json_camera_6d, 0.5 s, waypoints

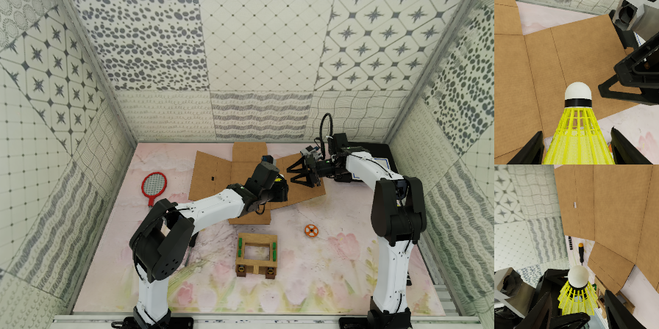R 156 37 912, -93 21 31, 36 66 66, 51. L 105 81 901, 48 -5 88, 88 -4 -48, 64. Camera 882, 0 -64 -77
{"right": {"position": [0.156, 0.037, 0.912], "rotation": [0.065, -0.721, 0.689, 0.365, 0.660, 0.657], "gripper": 0.051}, "left": {"position": [0.105, 0.081, 0.901], "rotation": [-0.059, -0.998, -0.024, 0.875, -0.041, -0.482], "gripper": 0.064}}

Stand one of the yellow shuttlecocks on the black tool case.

{"right": {"position": [0.126, 0.044, 0.923], "rotation": [0.086, -0.710, 0.699, 0.377, 0.672, 0.637], "gripper": 0.050}, "left": {"position": [0.105, 0.081, 0.901], "rotation": [-0.061, -0.998, -0.022, 0.875, -0.043, -0.481], "gripper": 0.060}}
